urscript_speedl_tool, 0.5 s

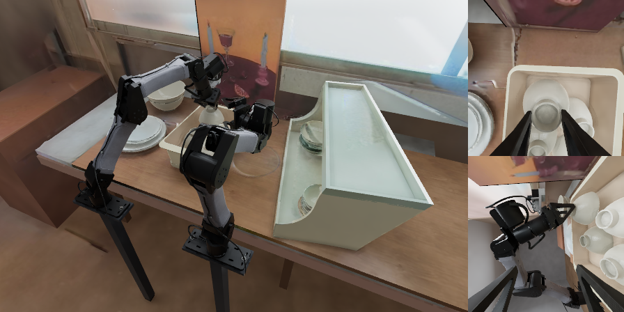R -34 583 858, -64 7 77, 1 100 -8, 91. L -105 673 1038, 14 91 39, 93 1 -37, 46. Camera 850, -1 68 73, 100 1 0

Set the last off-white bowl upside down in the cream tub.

speedl(in_tool([0.000, -0.001, 0.000, 0.00, 0.00, -0.01]), a=5) # right
rq_move(0) # right
speedl(in_tool([-0.011, -0.010, 0.040, 0.00, 0.01, 0.01]), a=5) # left
rq_move(255) # left
